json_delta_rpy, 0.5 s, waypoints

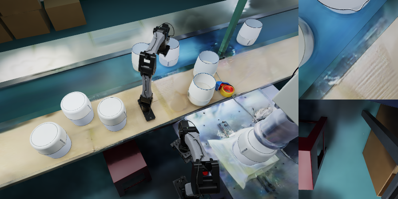R 54 -106 785, -11 -10 -99, 22 -97 8, 92. L 238 576 945, 19 23 -96, 67 -74 -4, 50. Camera -232 -342 1816, 21 54 -82, 93 -38 -1

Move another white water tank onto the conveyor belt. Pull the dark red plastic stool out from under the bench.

{"right": {"position": {"x": -58.8, "y": 24.5, "z": -47.8}, "rotation": {"roll": -5.0, "pitch": 7.9, "yaw": -1.4}}, "left": {"position": {"x": 31.3, "y": -78.2, "z": 10.8}, "rotation": {"roll": -1.7, "pitch": -1.4, "yaw": -9.0}}}
